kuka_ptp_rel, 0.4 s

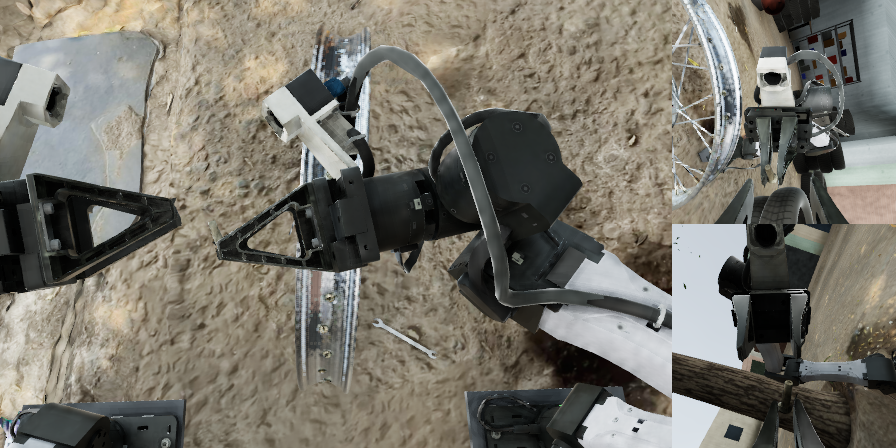R joints 47 79 60 29 -56 83, 159 64 547, -23 97 11, 25 17 -95, 9. L joints -15 53 72 -39 61 -56, 173 113 573, 23 -96 -16, -26 -22 94, 38. Camera 60 -1 870, 33 -2 -94, -3 -100 1

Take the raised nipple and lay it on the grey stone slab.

R: PTP_REL {A1 -0.06, A2 0.15, A3 0.01, A4 -0.01, A5 -0.03, A6 -0.26}
R: GRIP(0.0)
L: PTP_REL {A1 -0.06, A2 0.06, A3 -0.04, A4 0.12, A5 -0.13, A6 -0.07}
L: GRIP(38.0)
